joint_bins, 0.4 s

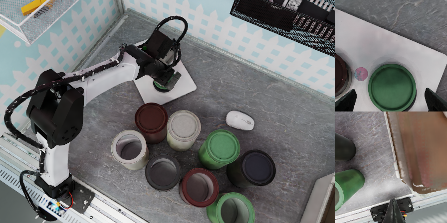R joints -18 56 71 -85 -1 -1, 166 -357 226, 32 -10 -94, -29 -96 0, 0. L joints -10 121 94 -34 0 0, 512 212 67, 48 -8 -88, -18 -98 -1, 99. Camera 135 5 762, 33 17 -93, 48 -88 2

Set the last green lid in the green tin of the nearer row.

128 128 128 128 128 128 0 128 131 121 138 128 128 255
